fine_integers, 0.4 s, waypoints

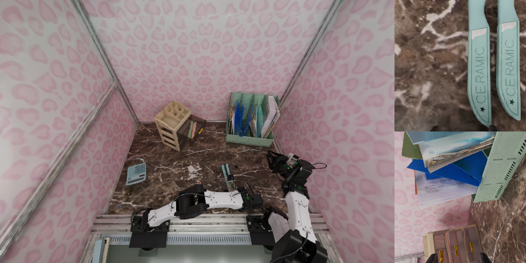R 297 -345 213, 93 26 -26, -25 -7 -97, 33. L 157 -129 25, 56 11 -82, 14 -99 -3, 40. Camera -93 40 898, 63 2 -77, 0 -100 -2
29730,-34462,21297,-15384,11671,-8914,3346,15674,-12873,2504,-29251,-1929,-9095,3957

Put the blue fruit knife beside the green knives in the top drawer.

29658,-34422,21296,-15394,11650,-8907,3396,16039,-13628,485,-29525,-1943,-9157,4036
